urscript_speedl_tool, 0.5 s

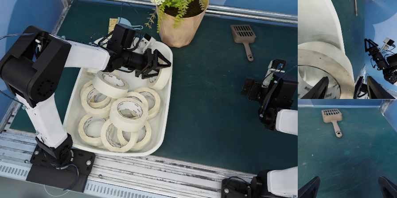R 407 668 421, 29 53 79, 95 -5 -31, 93. L 52 637 466, 89 45 5, 45 -88 -13, 63. Camera 746, 0 88 47, 100 0 0

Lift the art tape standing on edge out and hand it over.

speedl(in_tool([0.000, 0.000, 0.000, 0.00, 0.00, 0.00]), a=5) # right
rq_move(2) # right
speedl(in_tool([0.000, 0.000, 0.001, 0.00, 0.00, -0.01]), a=5) # left
rq_move(88) # left
